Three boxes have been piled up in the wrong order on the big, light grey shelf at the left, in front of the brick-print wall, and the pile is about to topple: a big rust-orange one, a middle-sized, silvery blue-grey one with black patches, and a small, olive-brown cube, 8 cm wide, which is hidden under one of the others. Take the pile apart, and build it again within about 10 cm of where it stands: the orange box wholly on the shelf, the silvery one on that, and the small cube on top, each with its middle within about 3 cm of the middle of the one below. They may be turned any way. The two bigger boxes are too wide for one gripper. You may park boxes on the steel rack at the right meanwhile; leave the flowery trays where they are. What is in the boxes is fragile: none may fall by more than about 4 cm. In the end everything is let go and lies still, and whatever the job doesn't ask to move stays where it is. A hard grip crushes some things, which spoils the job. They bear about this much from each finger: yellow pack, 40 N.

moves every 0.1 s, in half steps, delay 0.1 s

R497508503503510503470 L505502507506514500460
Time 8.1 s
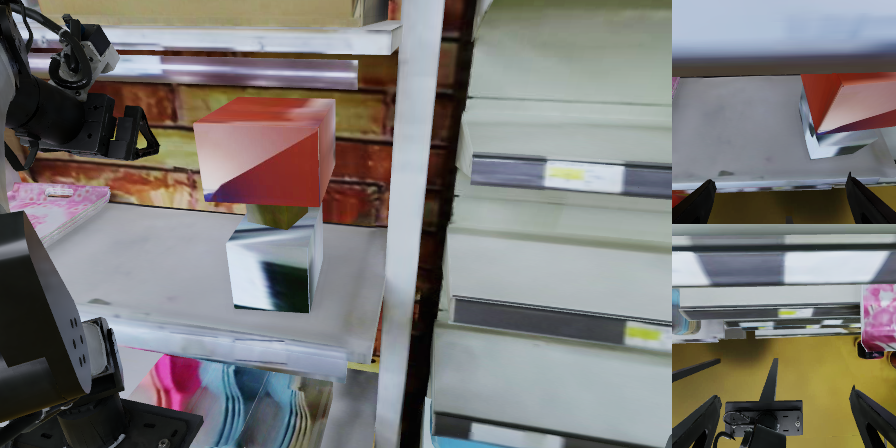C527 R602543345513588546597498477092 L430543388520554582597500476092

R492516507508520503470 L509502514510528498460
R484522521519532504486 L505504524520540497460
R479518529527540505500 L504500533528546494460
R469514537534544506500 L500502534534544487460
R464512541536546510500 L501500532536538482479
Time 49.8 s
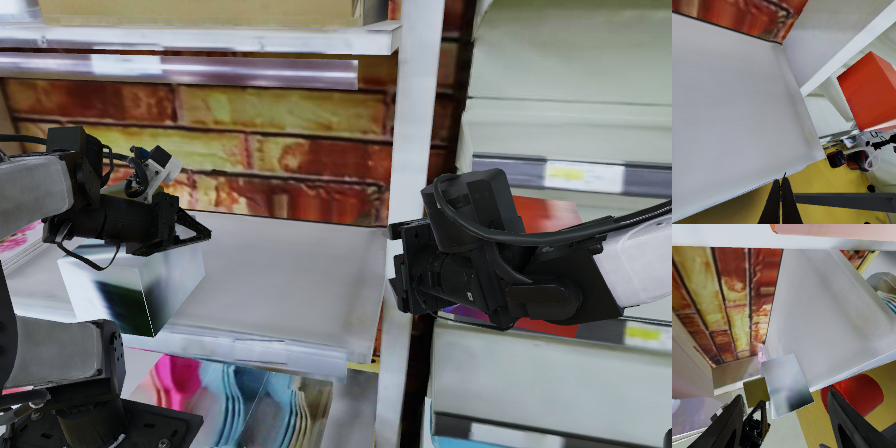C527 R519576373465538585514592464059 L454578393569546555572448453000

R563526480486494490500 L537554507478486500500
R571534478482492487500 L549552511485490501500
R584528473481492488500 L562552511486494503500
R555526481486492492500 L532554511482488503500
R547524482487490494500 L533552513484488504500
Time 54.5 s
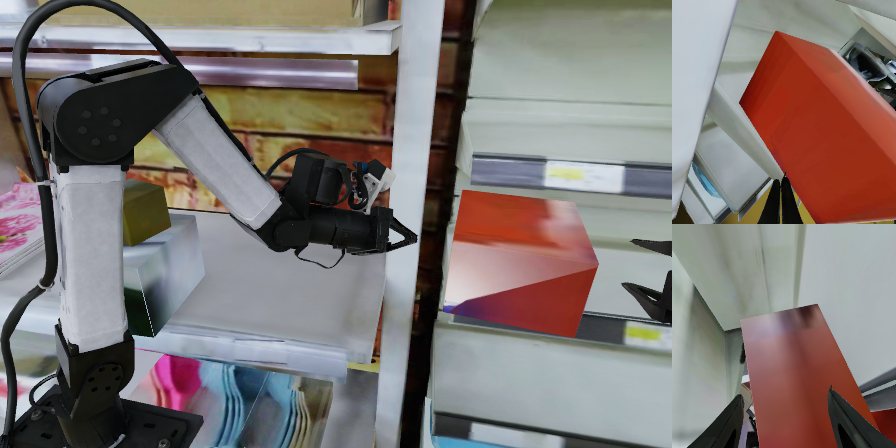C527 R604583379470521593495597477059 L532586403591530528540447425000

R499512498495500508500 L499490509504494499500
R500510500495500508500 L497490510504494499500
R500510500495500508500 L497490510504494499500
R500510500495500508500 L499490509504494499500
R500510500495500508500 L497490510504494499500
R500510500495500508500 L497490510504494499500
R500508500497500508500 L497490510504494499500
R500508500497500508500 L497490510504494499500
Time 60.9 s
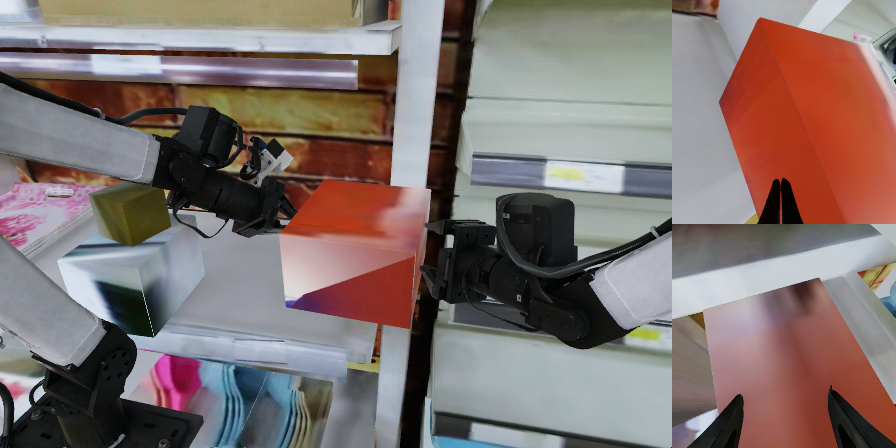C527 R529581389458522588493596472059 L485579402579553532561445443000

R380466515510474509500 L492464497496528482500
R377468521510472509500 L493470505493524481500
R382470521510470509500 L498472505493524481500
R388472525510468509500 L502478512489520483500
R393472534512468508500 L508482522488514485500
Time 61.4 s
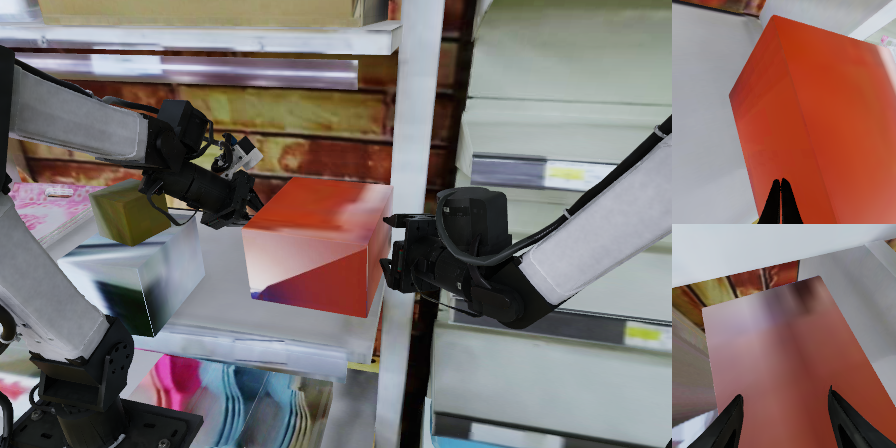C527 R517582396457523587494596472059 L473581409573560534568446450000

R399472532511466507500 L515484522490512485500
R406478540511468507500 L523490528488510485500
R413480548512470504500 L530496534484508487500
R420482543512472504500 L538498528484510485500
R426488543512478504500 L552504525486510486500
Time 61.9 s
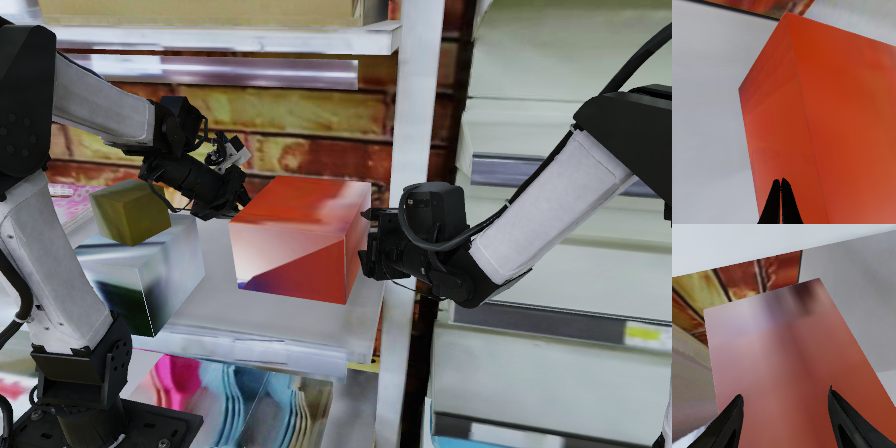C527 R510586409457523587494596471059 L466585421563568537577450459000

R432494547511482502500 L564510527487512488500
R434492540511484502500 L570508521486512486500
R433498527511484502500 L578516513487516483500
R426506519510484505500 L581522510488516481500
R424508507511480507500 L579532494487520477500
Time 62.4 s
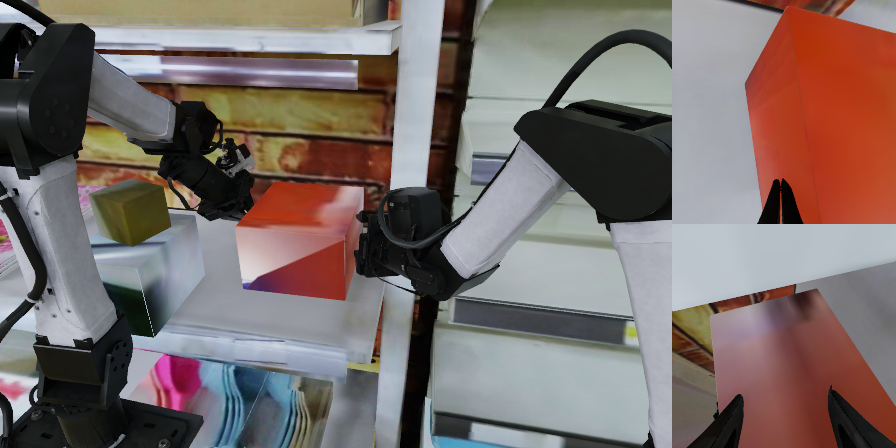C527 R510594421464525590495596471059 L464593432553576538584458467000

R421504495511476507500 L580534474484522474500
R420492485511472507500 L580528461485524471500
R418480482511470507500 L579518455484524470500
R421484477509468507500 L577520449482524470500
R420488475507468506500 L575520448482522470500
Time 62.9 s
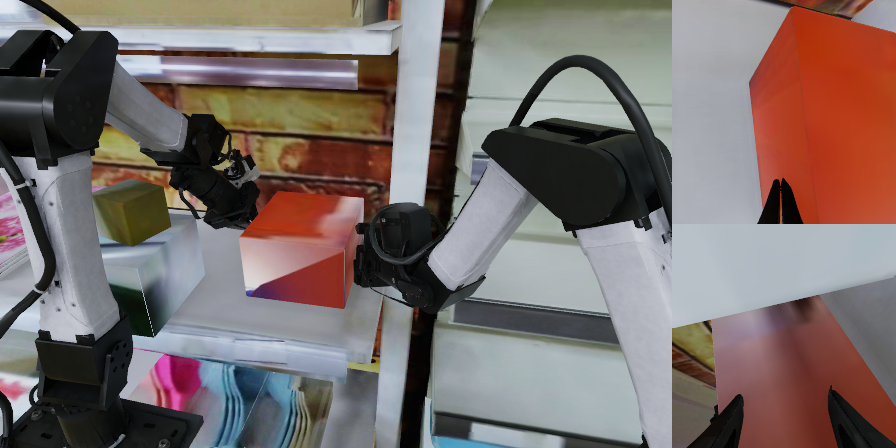C527 R510600424467525591495596472059 L465598434551577538586459468000

R422490474507468506500 L575520448482522470500
R421492472507468506500 L575520448482522470500
R421492472507468506500 L575518450482524470500
R422494470506468504500 L575518448481524473500
R422496470504466505500 L574520446481524473500
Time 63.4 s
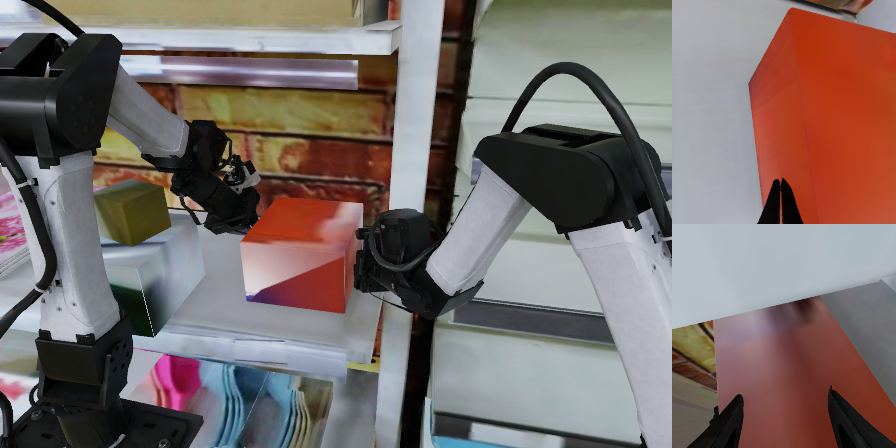C527 R510602424467526591495596471059 L464601434551577538586459468000

R422498470504466505500 L572522447481522473500
R422498468503466503500 L572522447481522473500
R422496468503466503500 L572522447481522473500
R422496468503466503500 L573522445479524474500
R422496468503466503500 L573522445479524474500
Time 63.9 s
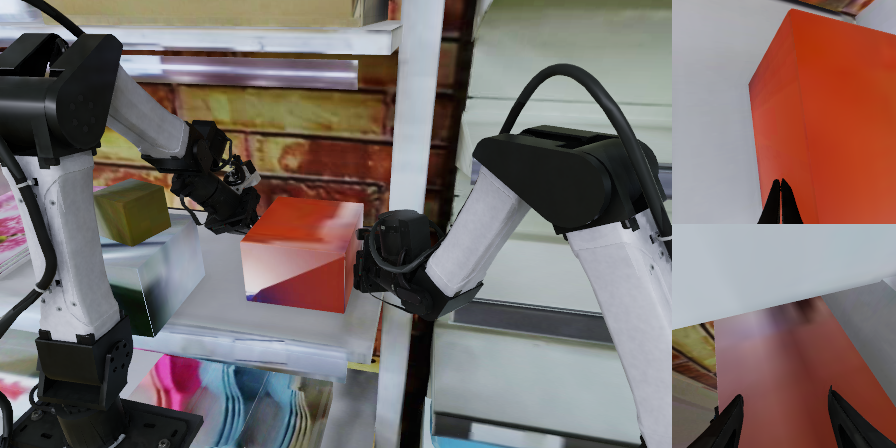C527 R510602424467525591495596472059 L465601434551577539586460468000

R422496468503466503500 L573522445479524474500
R422496468503466503500 L571522445479522474500
R422496468503466503500 L573522445479524474500
R422496468503466503500 L571522445479524474500
R452490475503478501500 L553514459483516477500
R480482482503488501500 L532506473484510480500
R485480484503490501500 L529504476484510480500
R513490489499498498500 L508510486486504486500
R542498493499506496500 L487516499491498493500
R542498493499506496500 L487518500492498495500
R541496491500506496500 L487512499493500494500
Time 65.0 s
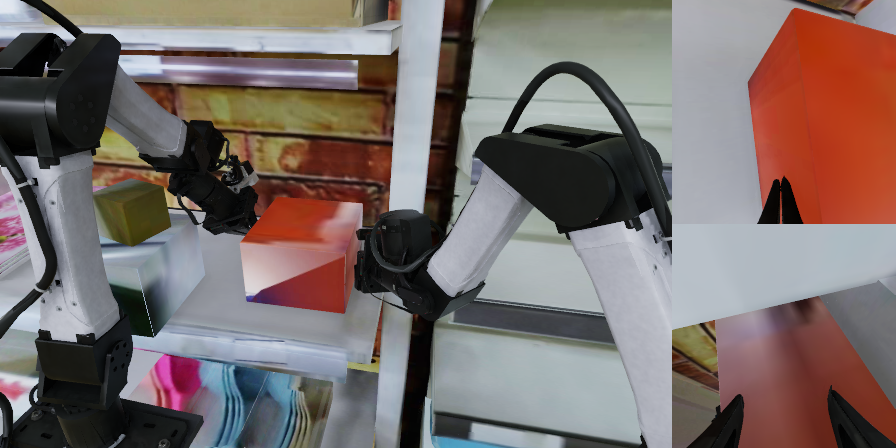C527 R511603423467526591495596471059 L464600433552577537585457469000

R546490491500504496500 L481506501494500496500
R550478475502506495500 L474480493495498498500
R554466461504508494500 L470454488499496498500
R543470467504506494500 L478456491
R530472455505508492492 L479450478506492498500
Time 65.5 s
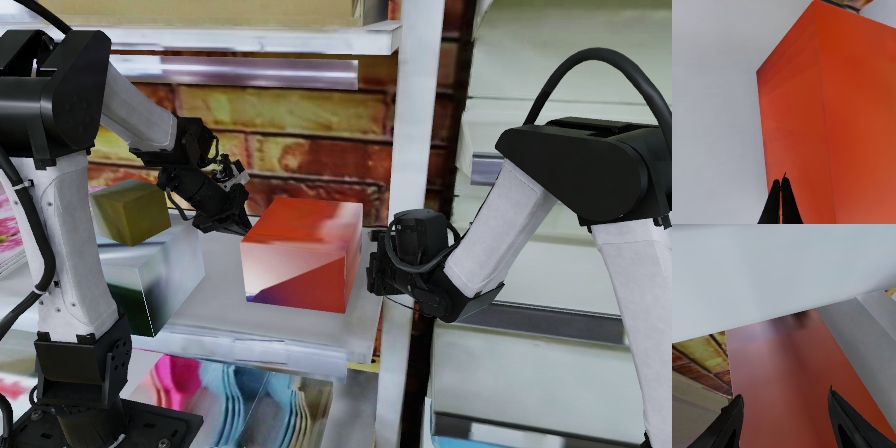C527 R516599418468527591496595471059 L459596431552577537585456472000

R523476436504508488492 L478460453501488502500
R523478429504510488495 L476468443499484503500
R506476425506510487500 L471490428499480503500
R499484423504510488500 L467512418499478503500
R493492419503512486500 L464522411499478503500
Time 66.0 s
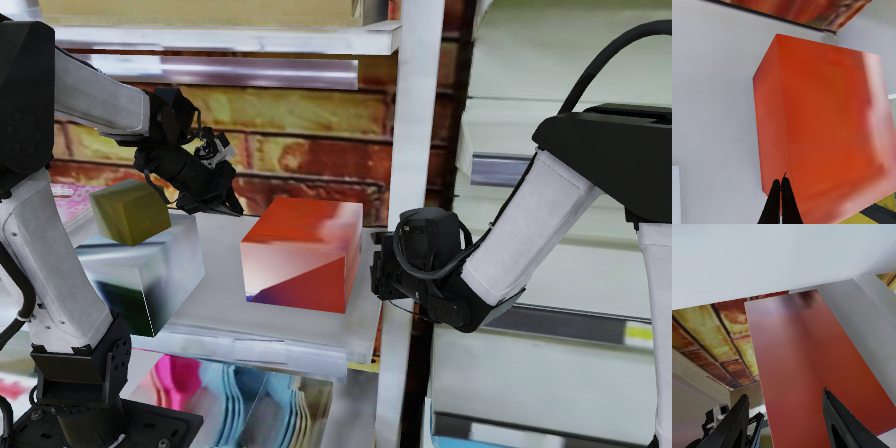C527 R514594405468525591499596473051 L457585421550574545587459472000

R481496432506512487500 L460516417506484500500
R471500445507512489500 L458512422511490500500
R469506456507512489500 L460514428510496498500
R460508472507512491500 L463512435510504498500
R449514489508510493500 L464512439510510498500
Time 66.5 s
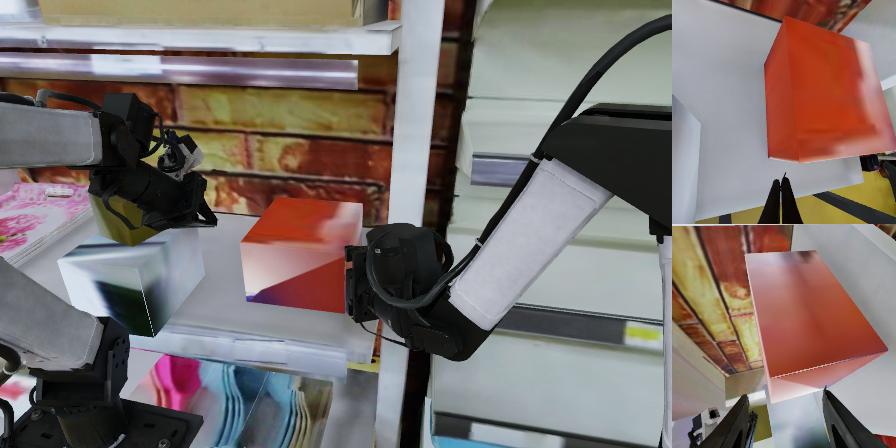C527 R504592393468523592503597476051 L449581407546568558589462474000

R439520497508510493500 L467508442511514500500
R464520501505510492500 L484512459508514499500
R463518503506510493500 L480510469510516498500
R454518509508510493500 L467512470508514499500
R436524507508506493500 L455506470511514502500
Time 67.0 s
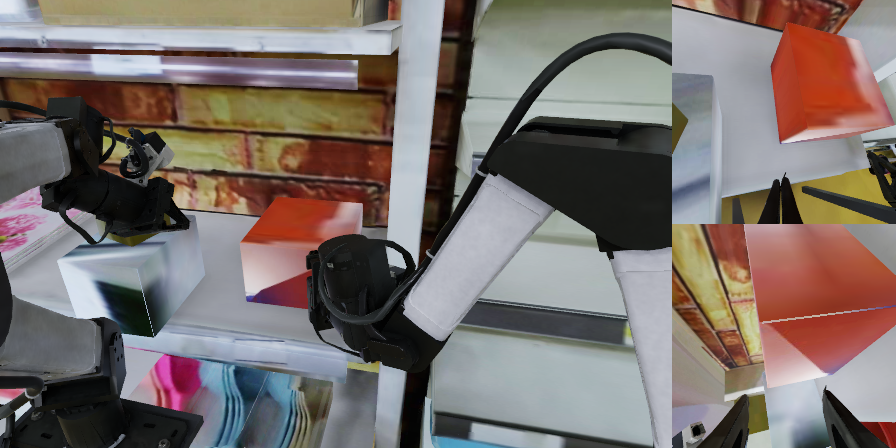C527 R488593392468520593503598481051 L439578398546563563589466469000

R458524503508506493500 L476498481513516501500
R460524507508508493500 L466490489519518504500
R451526512508508493500 L450488493519516504500
R438530511508506493500 L434484495522516507500
R441532507508506493500 L428488502523516504500
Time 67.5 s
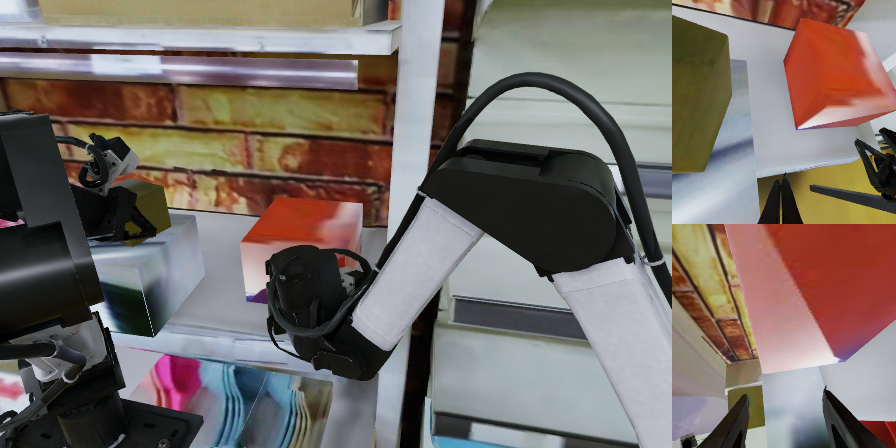C527 R475595393467515593503599485051 L430578393546561564589469466000

R447534507505506492500 L424490507526516505500
R450534510505508492500 L420492509526516505500
R473530508503508490500 L446492510521514505500
R477536507503508490500 L445496519520512501500
R475538507503508490500 L438498523516510496500
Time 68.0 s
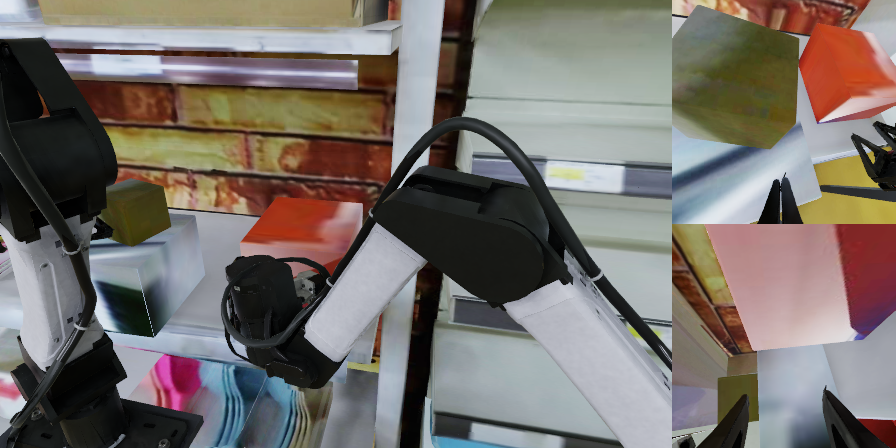C527 R461597395466511593502599489051 L414577393548557566587474459000

R465544509505508490500 L421506528514506491500
R480542503502506489500 L444506521512504493500
R484542504501506487500 L445508525514506492500
R484540508502508489500 L442510533514508491500
R476542509502508489500 L426520541515508488500
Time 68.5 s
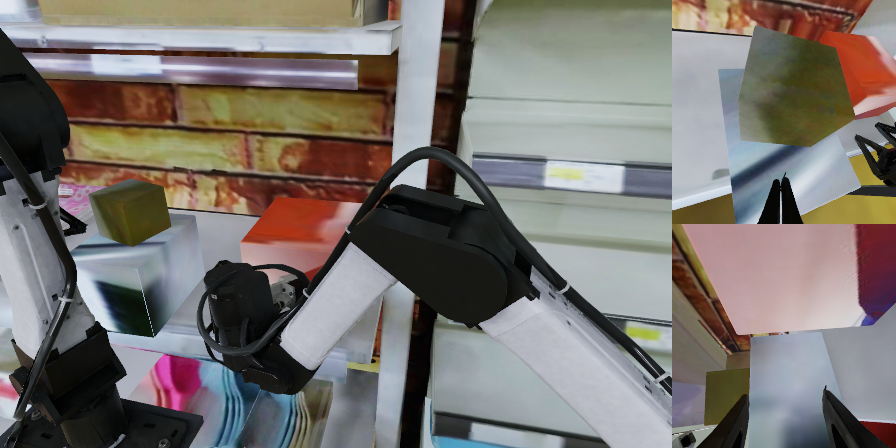C527 R453599397466508594501600492051 L400578399553553566584474453000

R487544505501508487500 L449518528512504491500
R491544504500508487500 L456530531514506492500
R491542505500508489500 L458540535515510490500
R488542507501508491500 L450558544516512485500
R491548504502506489500 L464572541514514486500
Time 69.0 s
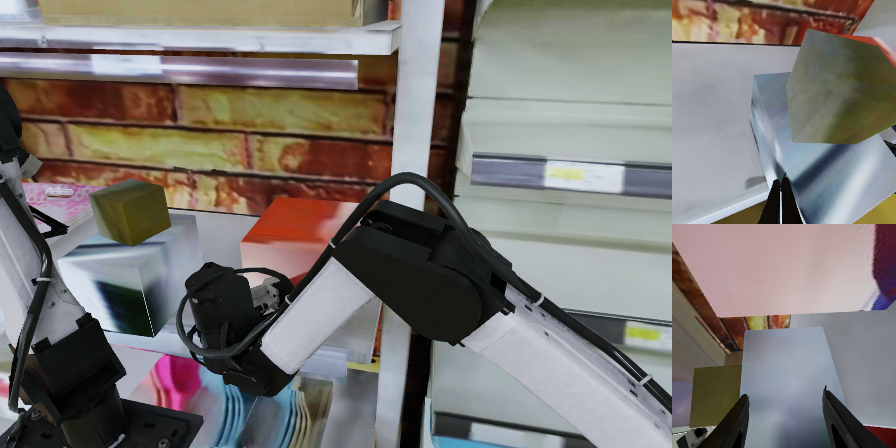C527 R448602398466507594502600493051 L389585405560547565580474446000

R494550502501506487500 L474576538515514488500
R497548503500508487500 L482572532513514489500
R501546504500508487500 L493566526507510485500
R506544504500508487500 L499560520503506484500
R505528502499506492500 L500534513504504488500
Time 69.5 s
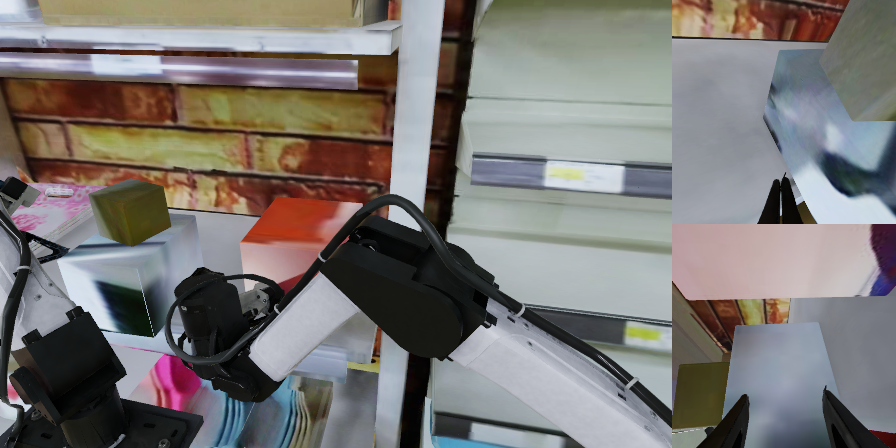C527 R445604399467507594504600494051 L384597410567542562574474438000

R502514499500504496500 L502514510503502492500
R499502498 L501502508505500496500
R499498496502502499500 L503500507505500496500
R499496496 L503500507505498496500
R499492496502502499500 L503498507505498496500
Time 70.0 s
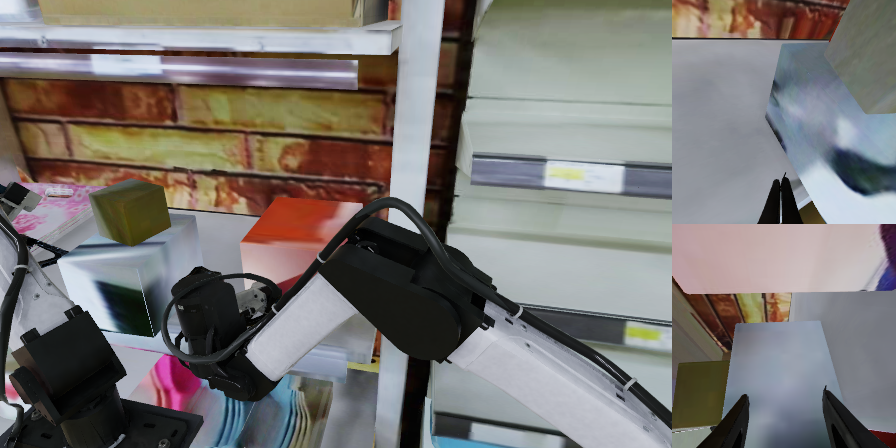C527 R444604399467507594504600494051 L383598411568541561572476435000

R499488496501500502500 L503496507
R497484497 L503494507503498497500
R497478497501500504500 L503492507506498498500
R497476497 L503492507
R497476497 L502494506
R499476496 L502494506
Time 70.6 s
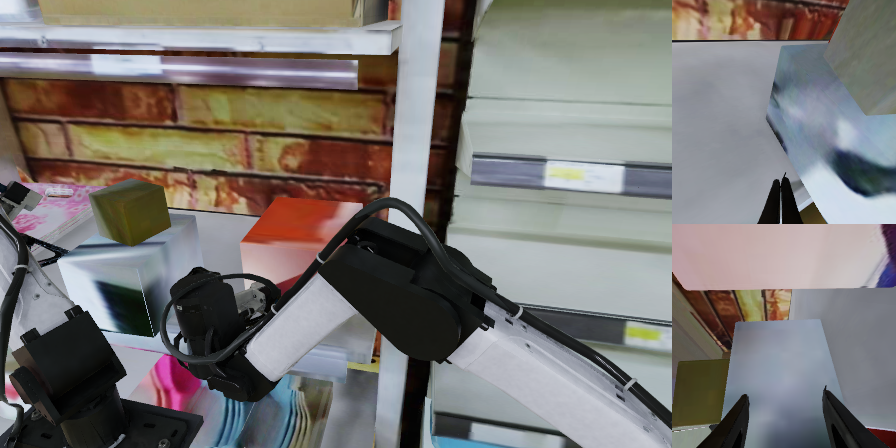C527 R443604398466507594504600494051 L383598412568540561572477435000

R499476498 L502494506
R499478498 L502494506
R499478498 L502494506
R499478498 L502494506
R499478498 L503496503
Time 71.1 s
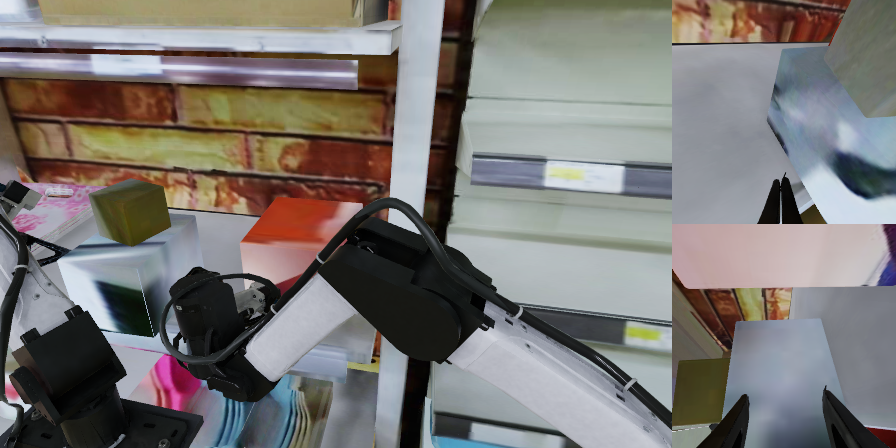C527 R443604398466507594504600494051 L383598412568539562573478435000

R499478498
R499478498
R500478500
R501480502
R501482502
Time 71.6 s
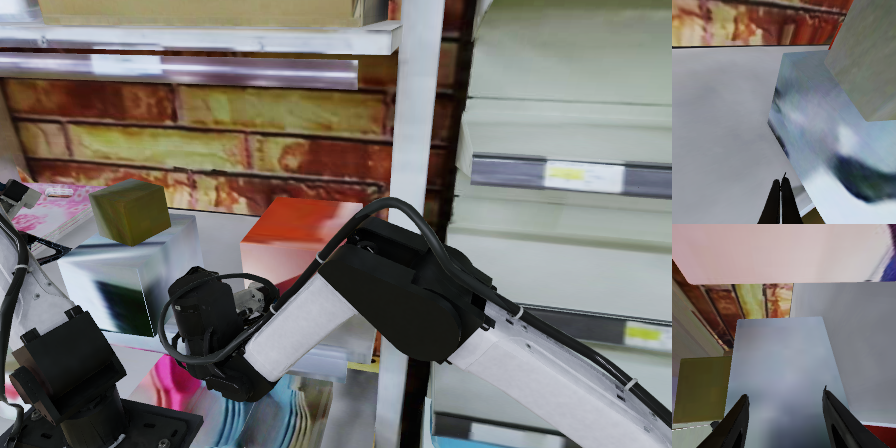C527 R443603398466507594503600494051 L383597413568539563573478435000

R501490502
hold
hold
hold
L502504499
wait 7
R493520522501504497500 L521504499496500495500
R487540544500506494500 L540506498495498493500
R486564554498506490500 L548504497494498489500
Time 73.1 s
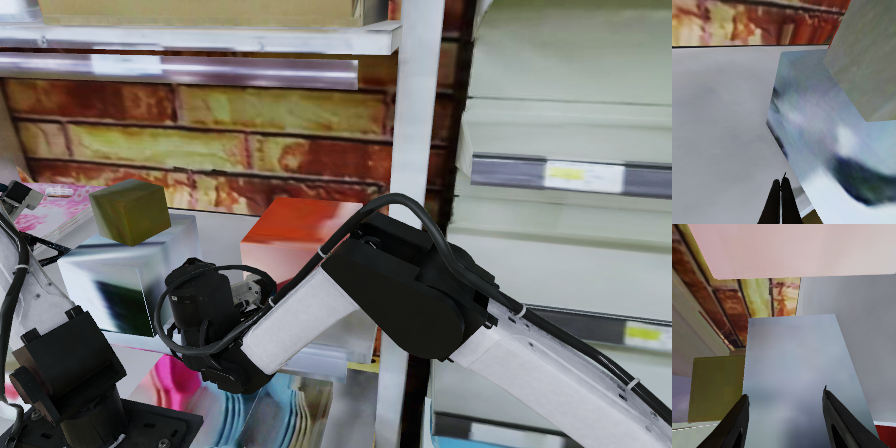C527 R441597399466503594499600496051 L385598413568538563573478435000

R483610562494506479500 L552502502497498493500
R479628570493508475500 L553508504502498499500
R474608544494502479500 L548506501499500498500
R473584512496494484500 L537500497496502495500
R459568483498484488500 L529502493493502494500
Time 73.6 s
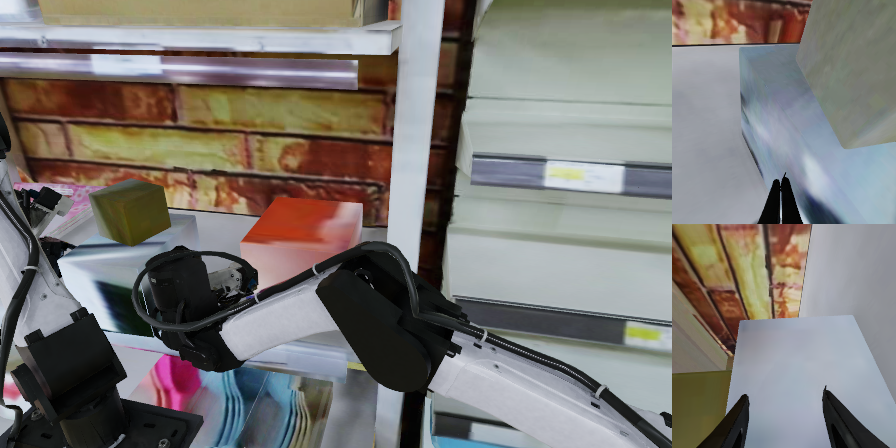C527 R433599409469504595500600496051 L397600413569538562572478434000

R446568469498476488500 L535506491492504495500
R434568456498468488500 L543508488491506493500
R421564442498458488500 L546508487488510490500
R422534442500458494500 L543500490489508489500
R422508442501458497500 L540494493491508488500
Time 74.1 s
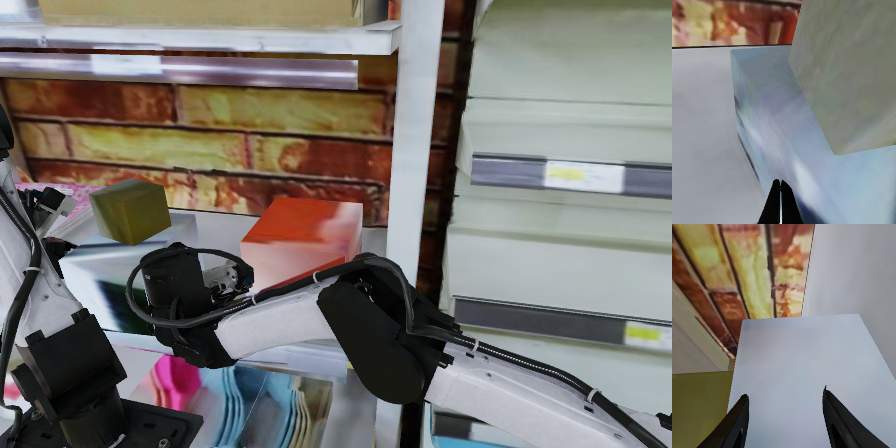C527 R432599410471504596499600496051 L397600413568538563573479435000

R421490444502458499500 L539488496493508488500
R421490444502458499500 L537488497494508489500
R421462442505458502500 L533474503496506491500
R420434440507456506500 L528460506499506492500
R422432440506456504500 L528452506499506492500
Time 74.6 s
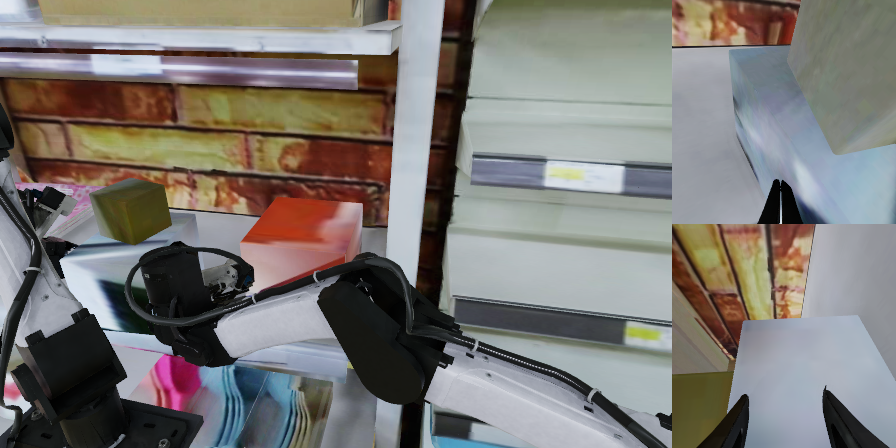C527 R432598410472504596500600496051 L397600412568538563573479435000

R422432440505456502500 L528450506500506494500
R422446440504456500500 L530464506499506492500
R422458440504456500500 L530476506497508493500
R422466440504456500500 L530484506497508493500
R422470440505456502500 L529484504497508493500
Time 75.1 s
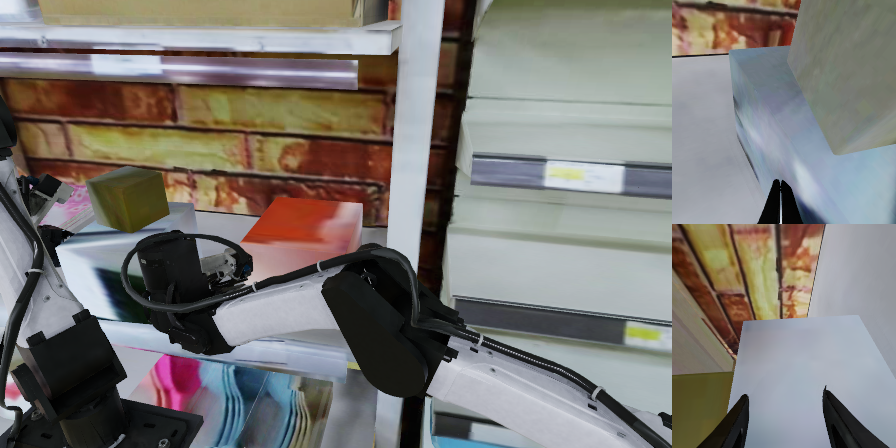C527 R432593410472503596499600496051 L397595413568538563573479435000

R422470440504456500500 L529486504497506493500
R421472438504456500500 L529486504497506493500
R422472440504456500500 L529486504497506493500
R422470440504456500500 L529486504497508493500
R420454434504452500500 L524476508501510497500
R417438429505450502500 L519466512506514504500
R424422424505446502500 L527448509506516504500
R432414423505444502500 L534436504503516501500
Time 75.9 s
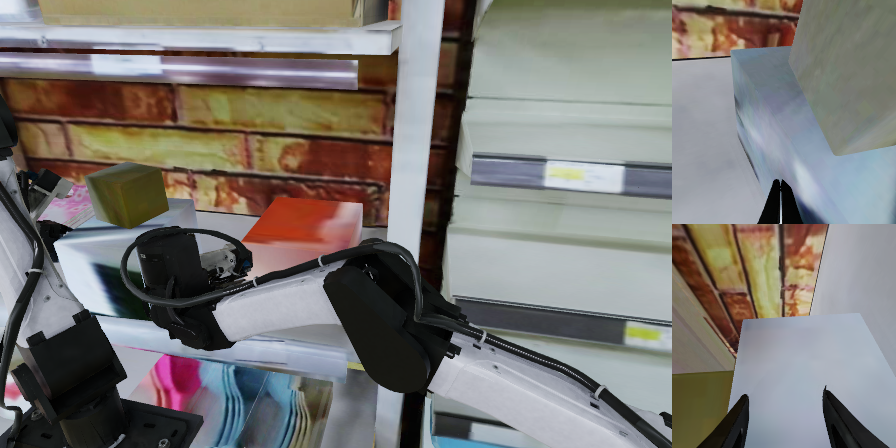C527 R432590410470503595499600496051 L397592413569537562572479434000

R453402428505442502500 L553414505499510492500
R469394435505438502500 L570396510497506486500
R486394445507434502500 L590390511493500475500
R494396451508432503500 L601390513490494463500
R492416452508436503500 L602404511488492457500
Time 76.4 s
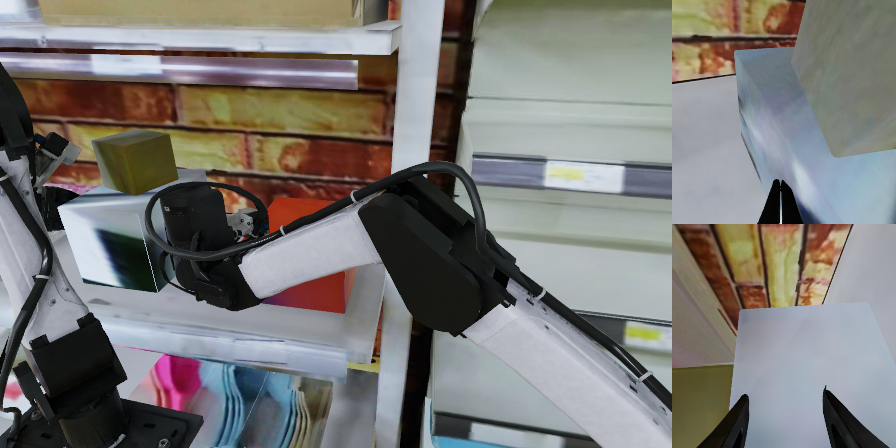C527 R442572409460503591500600496051 L407575415571535561570477432000

R488436451505440502500 L600418505487494454500
R480452446505442502500 L592428501484496453500
R482456447505444502500 L598432499487500454500
R487458449505446502500 L607430496491506454500
R480464446505450502500 L598436489489508453500
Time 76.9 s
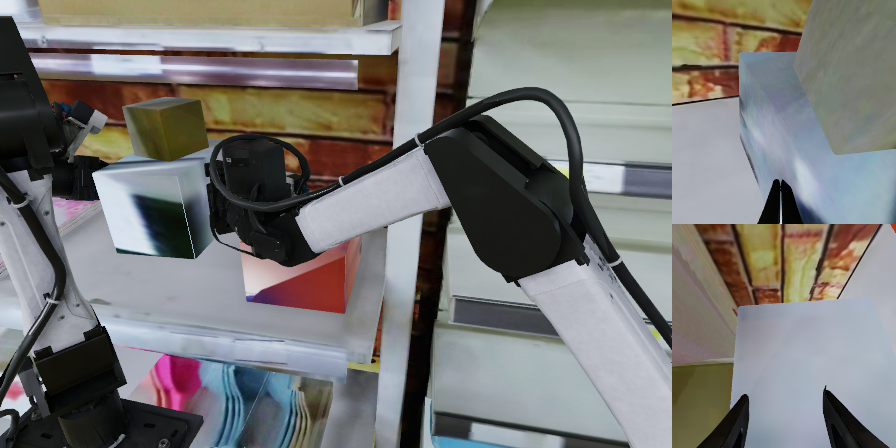C527 R454563413453503588500600496051 L419566417570531565571475435000

R484466446505452502500 L604444486487512456500
R489472449504454500500 L609454489491516460500
R475480445504454500500 L594464484486518463500
R478480448505456502500 L598468482485520465500
R485484450504458500500 L607470489496524474500
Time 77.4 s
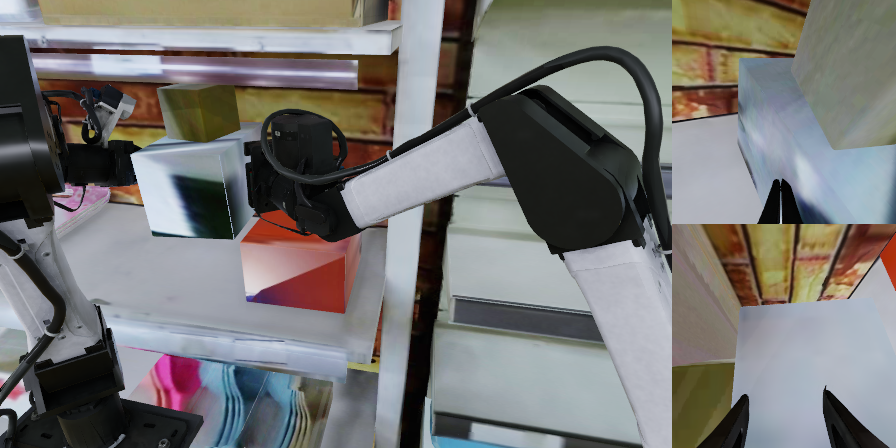C527 R467556417451503587500600497051 L432560420570523567571472436000

R484486451503460501500 L603474485497526475500
R489484453503462501500 L608476485495528476500
R494486455503464501500 L614480489501530480500
R490490457503464501500 L609484489500532483500
R491492460503466503500 L611488488498534484500
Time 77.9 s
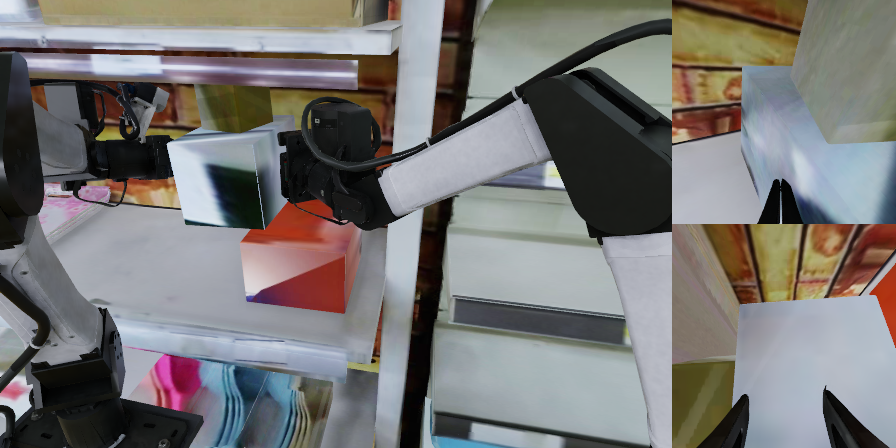C527 R480554419453503588501600497051 L446557424572516567569475432000

R494496462503468501500 L614492491499536485500
R490502461503468501500 L610500491498536488500
R488508464503468501500 L614502489496538491500
R490516467503470501500 L618500490499540492500
R483514466503470501500 L611498488502540493500
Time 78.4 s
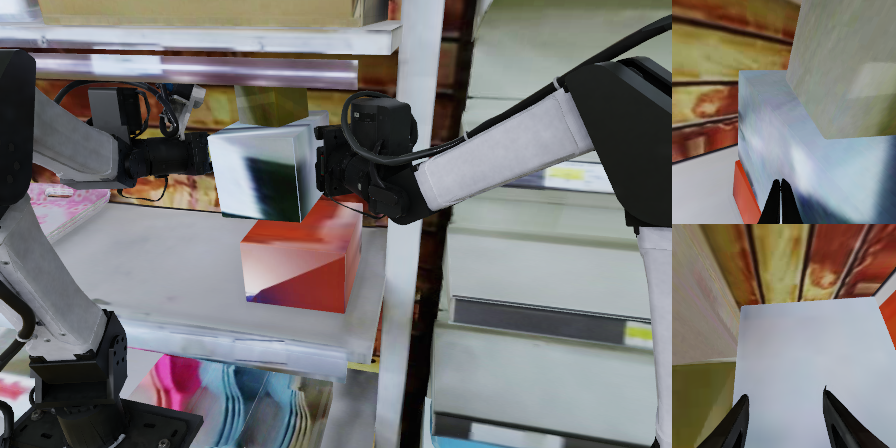C527 R494553422459503591501600497051 L460557429577511563563476427000

R466536466500468500500 L595510481500538494500
R448554464499466498500 L583518475500538494500
R442568464497464497500 L576526469500536494500
R433566463496464495500 L568526466496534495500
R426572464497462497500 L561534462494534496500
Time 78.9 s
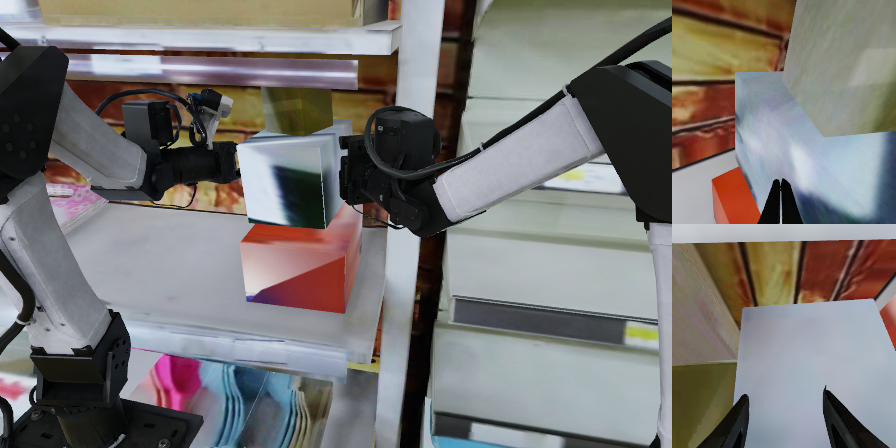C527 R503558424465504593501600496051 L469562431581509558558476423000

R422574463497462499500 L558536461497534497500
R420574464495462498500 L555536460497534497500
R419574462492460497500 L555534458495532498500
R421566461494460496500 L555522458497532497500
R421562461495460498500 L555516458497532497500
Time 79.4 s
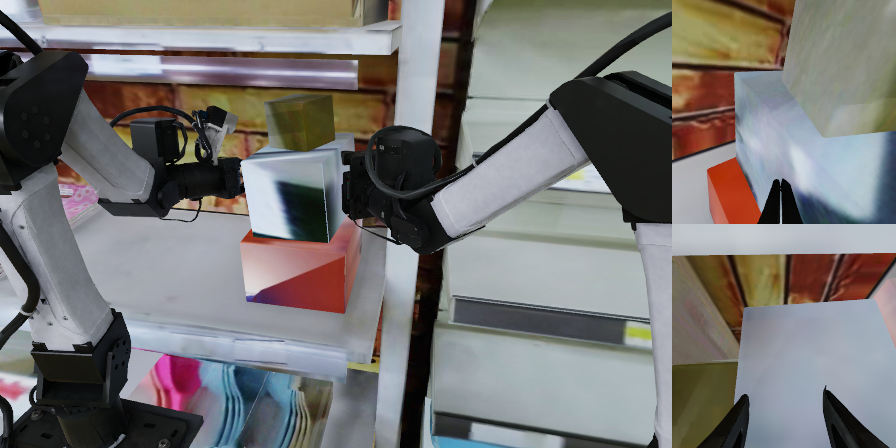C527 R504564424465503594501600497051 L470568431581509558558475423000

R419562462492460497500 L553516459497534497500
R419564462492460497500 L553516459497532497500
R419568460492460497500 L553520459495532498500
R419572460492460497500 L553522459495532498500
R419570460492460495500 L553520459492532497500
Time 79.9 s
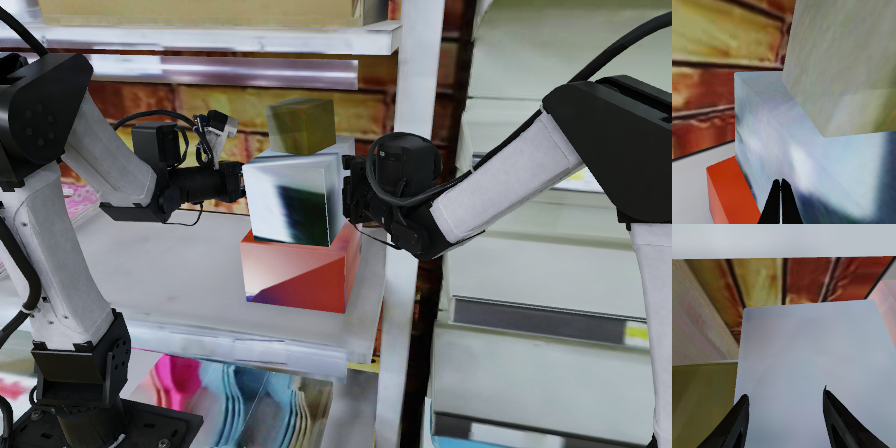C527 R504565424465503594501600497051 L470569431581509558558476422000

R419568460490460495500 L551520459492532497500
R418566458490460495500 L550520458492532497500
R418564458490460495500 L550520458492532497500
R418564458490460495500 L550520458490532497500
R418564458492460495500 L550520458490532497500
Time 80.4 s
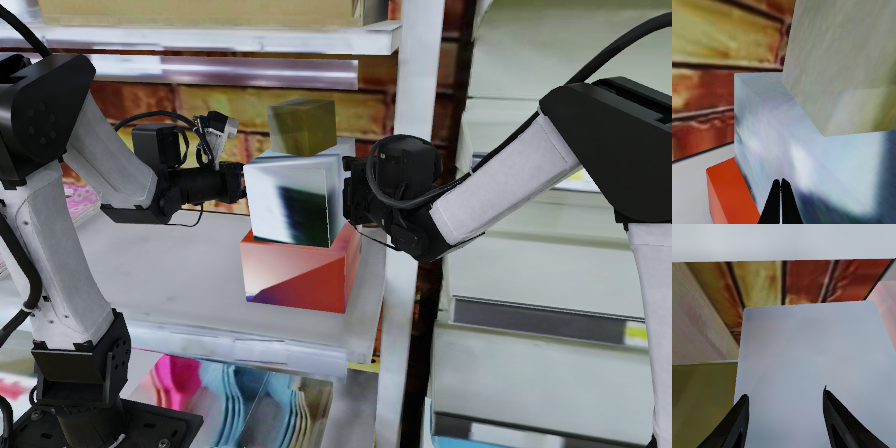C527 R504566424465503594501600498051 L470569432581508558558477422000

R418564458492460495500 L550520458490532497500
R418564458490460495500 L550518458490532497500
R440564465489468493500 L532504477496522500500
R459564471486476492500 L514488497498512501500
R469562473486480492500 L508480503501508502500
R494560483486490492500 L486482518503498501500
R519558493488500492500 L463484533505488502500
R524554491488498492500 L460488535505490502500
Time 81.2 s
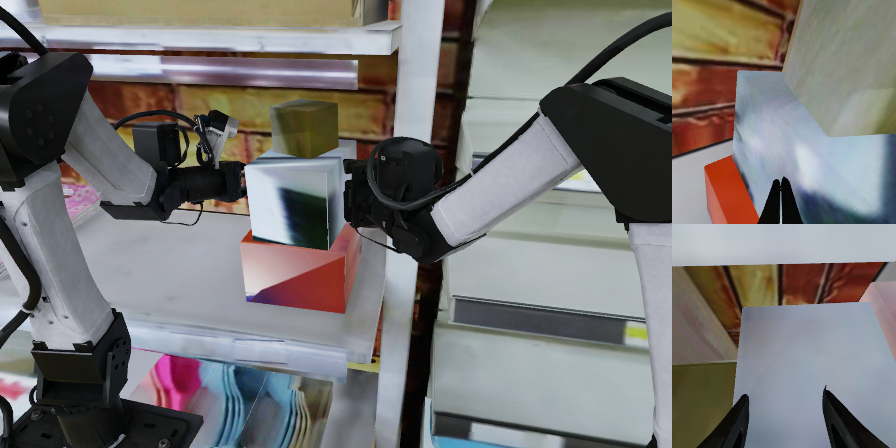C527 R505567424465504594501600496051 L470569431581510557558474422000

R525552488491498493500 L461490534505492502500
R532552484491496493500 L462492525506496504500
R540552483491498493500 L460496517506498504500
R554552467492502495540 L443504502504498505500
R560552450492502497540 L431510488501496504500
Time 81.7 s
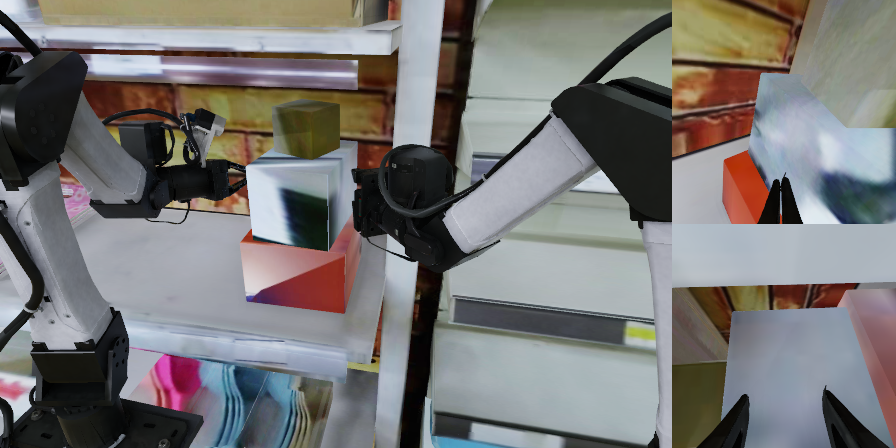C527 R509570421465507593503600493061 L463569433580510559559475423000

R554554450492502497520 L437512481
R546552442492504497500 L441516469501498504500
R538552430494504496500 L439524463500496504500
R536552420494504496500 L434526461502494506500
R535550416493504494500 L431524460504496505540
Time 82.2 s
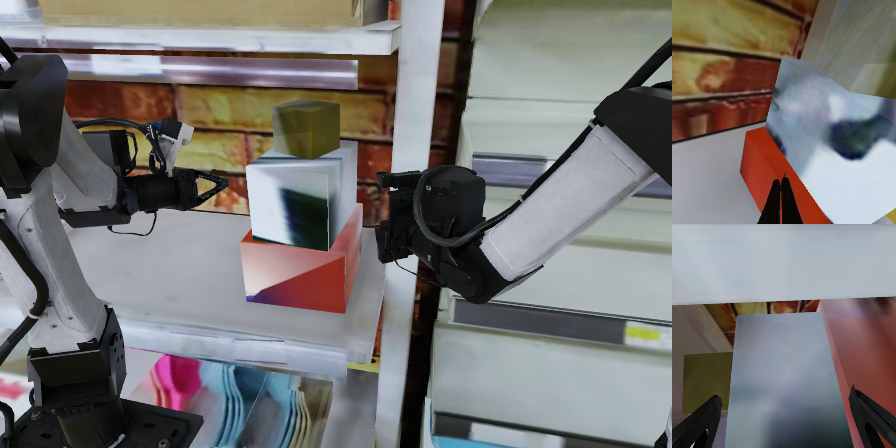C527 R519573407466506594502600494091 L449572426578511561562474426000

R535550416492504490500 L431524460505500502540
R531544439493504492500 L450518470505502502540
R526540456493502492500 L458516486500502500540
R521544464492502490500 L460518500495498498540
R515544471492500490500 L463512510497496499523
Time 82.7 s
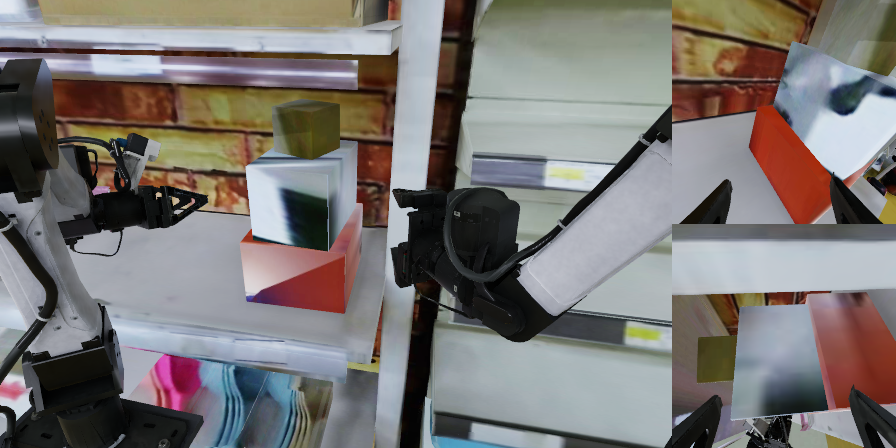C527 R523575396467507594502600493091 L440576420578511562562471427076

R506530481495500493500 L479498512505500502508
R500518489497498497500 L492488512508502503500
R497512493499498498500 L495484510508502505500
R496510495 L496482512508502505500
R494510496497496499500 L496480512510502505500
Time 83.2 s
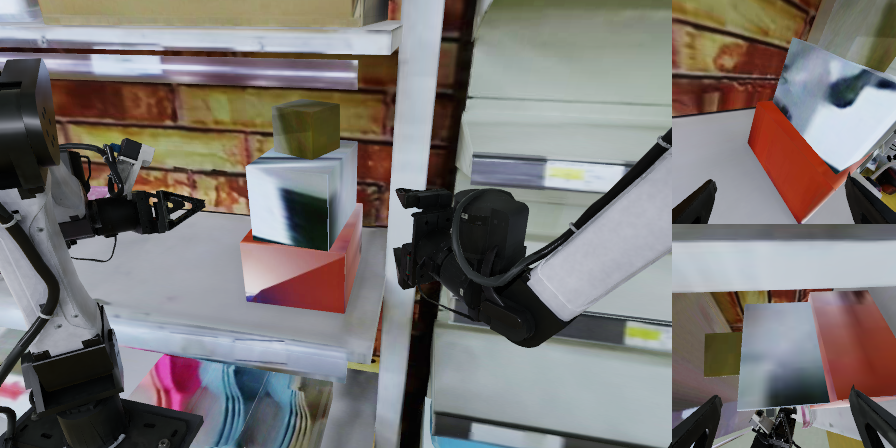C527 R523573394466506594502600494091 L439577419579511560560469427091

R492506497500496500500 L496476512513502506500
R490504497 L498476511510502505500
R489506500498496501500 L499476509510502505500
R487502500 L498478511510500505500
R489508500 L496480512508500505500
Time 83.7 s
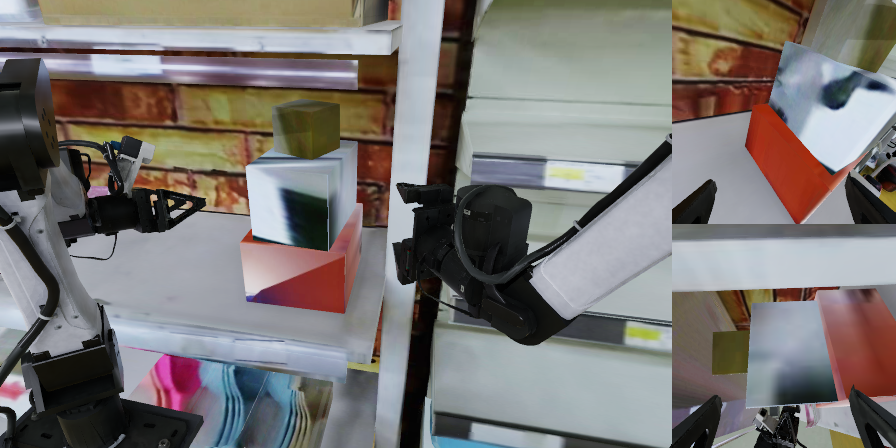C527 R523570394466503594499600497091 L440575418580509559559473424091

R491512499 L496486512
R491516499 L494488513
R491518499 L492486514506498504500
R491518499 L492486514506498504500
R491520499 L492488514506498504500
R494520500 L490488514506498504500
R494520500 L490488514505498502500
R494520500 L490488514506498504500
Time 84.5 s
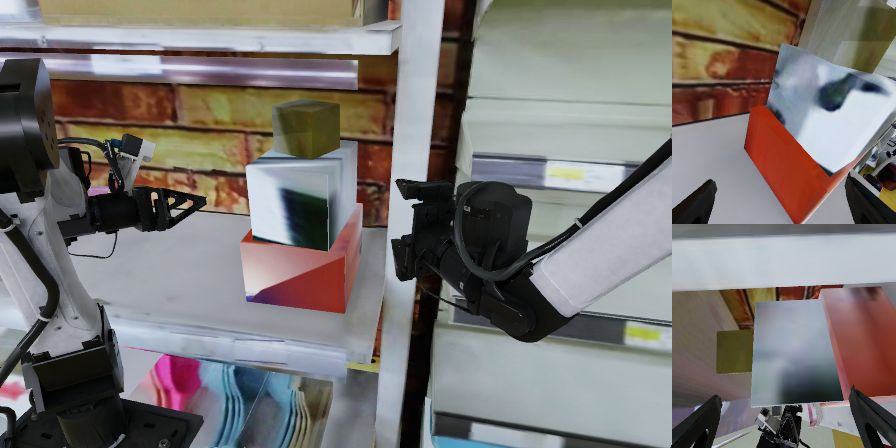C527 R522570394466503594499600497091 L440575418581509558558473423091

R494520500 L490490514
R494520500 L490490514
R494520500 L491490516
R494518500 L491490516
R494518500 L490490514
